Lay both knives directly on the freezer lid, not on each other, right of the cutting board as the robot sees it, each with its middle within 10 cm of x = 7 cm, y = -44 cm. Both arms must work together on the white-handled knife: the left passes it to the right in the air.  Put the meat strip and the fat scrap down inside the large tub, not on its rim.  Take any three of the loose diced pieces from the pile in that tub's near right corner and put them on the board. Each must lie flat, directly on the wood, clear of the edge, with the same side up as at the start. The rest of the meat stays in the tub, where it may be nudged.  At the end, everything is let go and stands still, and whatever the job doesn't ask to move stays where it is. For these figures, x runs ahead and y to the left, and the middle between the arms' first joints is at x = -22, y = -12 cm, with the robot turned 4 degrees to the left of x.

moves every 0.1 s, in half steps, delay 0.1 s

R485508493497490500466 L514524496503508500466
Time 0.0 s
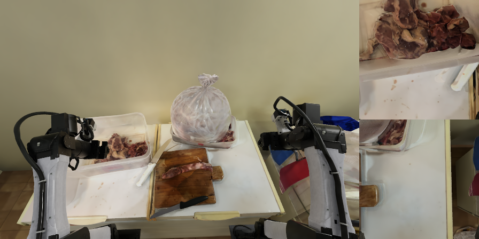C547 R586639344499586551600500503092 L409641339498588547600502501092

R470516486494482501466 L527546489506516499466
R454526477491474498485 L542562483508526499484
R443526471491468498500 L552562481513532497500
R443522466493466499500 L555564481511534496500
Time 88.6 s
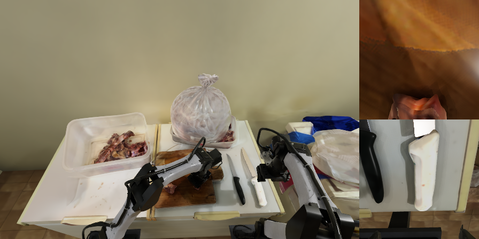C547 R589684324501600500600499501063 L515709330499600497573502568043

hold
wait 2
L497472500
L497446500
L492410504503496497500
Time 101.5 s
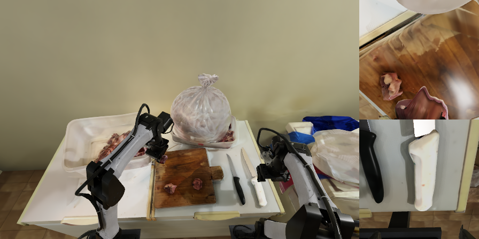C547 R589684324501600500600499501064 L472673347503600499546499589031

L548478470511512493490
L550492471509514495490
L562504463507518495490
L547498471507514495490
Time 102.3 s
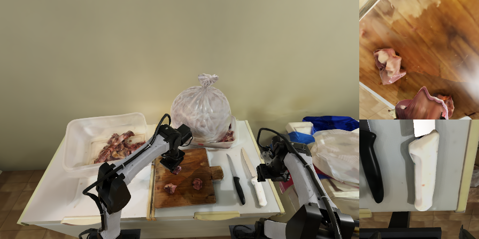C547 R589684324501600500600499501064 L488682337501600497562502578031

L531530484502516501490
L533534488503516500490
L537546484502518501490
L527532486500514503490
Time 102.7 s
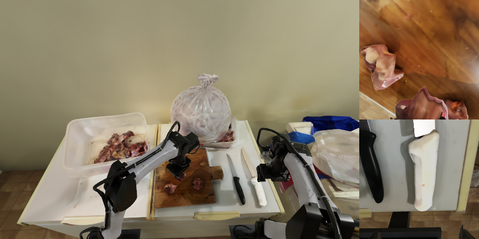C547 R589684324501600500600499501064 L492691334498600493568507573031

L518524491503510500490
L516516500505508497490
L514518499505506497490
L513514497505506497490
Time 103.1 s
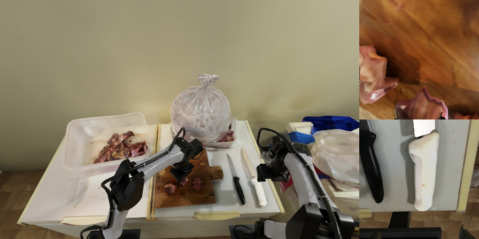C547 R589684324501600500600499501064 L494699332495599491571510569031

L513510497505506497490
L511504499507504495490
L512502502507504495490
L510500500508502496490
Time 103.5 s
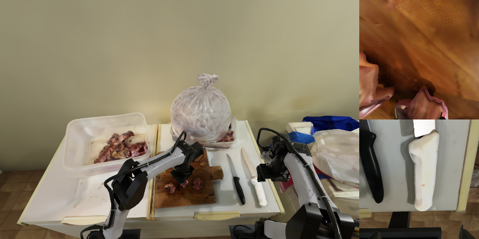C547 R589684324501600500600499501064 L495704332494599490572511568031

L510498503508502496490
L510500503507502495490
L510496503507502495490
L510492503508502496490
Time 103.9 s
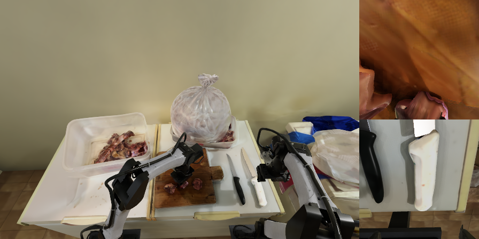C547 R589684324501600500600499501064 L495706331494599490572511568031

L510490503508502496490
L509490505507502495490
L510490503507502495490
L510490503505502497490
L510488503505502497490
L509488505505502497490
L509488505505502497490
L509490505505502497490
L510490503505502497490
L510490503505502497490
L509488505505502497490
L509488505505502497490
L510488503505502497516
L510490503505502497516
L510490503505502497514
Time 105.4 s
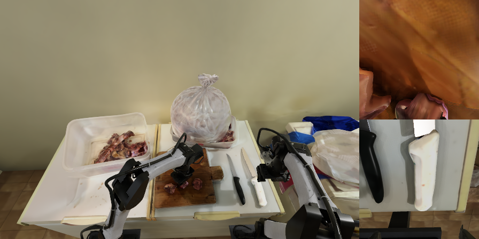C547 R589684324501600500600499501064 L495707331494599491573510568038

L503488503
L501488506
L501490506
L502466507
L503444505
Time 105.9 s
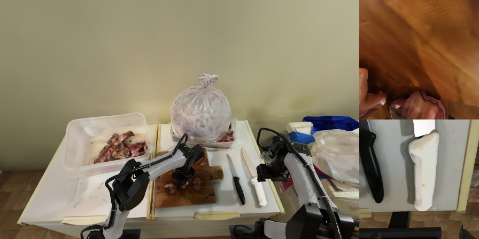C547 R589684324501600500600499501064 L496707331494599492573510567046

L502412504504500495500
L500390500505498494500
L490380487508498491500
L484376479510500488500
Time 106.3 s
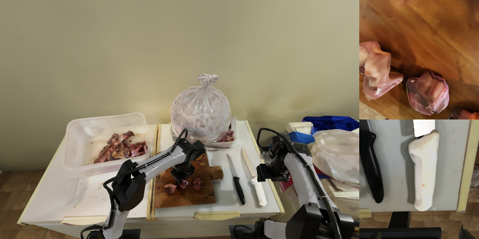C547 R589684324501600500600499501064 L494696330492599490573513567046

L472382464509500489500
L469390456508500491500
L480424471506498492500
L495456488505496494500
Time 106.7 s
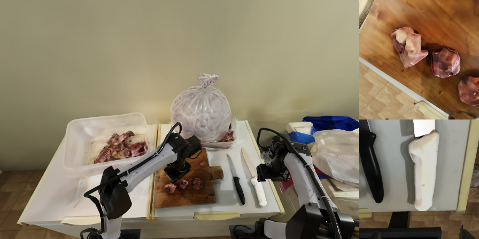C547 R589684324501600500600499501064 L489679324495600493574509566046

L500480497504496495500
L498488499
L498488499
L498488499
L498488499
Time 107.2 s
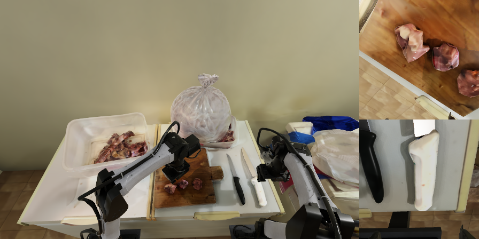C547 R589684324501600500600499501064 L489677323496600494574506567046

L498488499
L498490499
L500494500
hold
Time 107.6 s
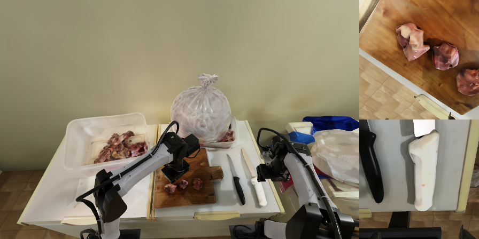C547 R589684324501600500600499501064 L489676323497600495574505568046

hold
hold
hold
hold
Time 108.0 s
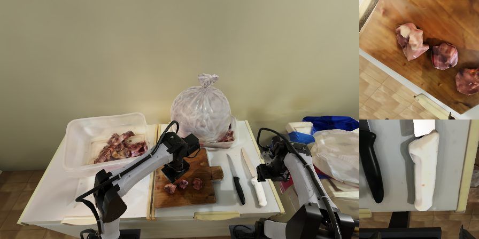C547 R589684324501600500600499501064 L489675323498600495573505568046

hold
hold
hold
hold
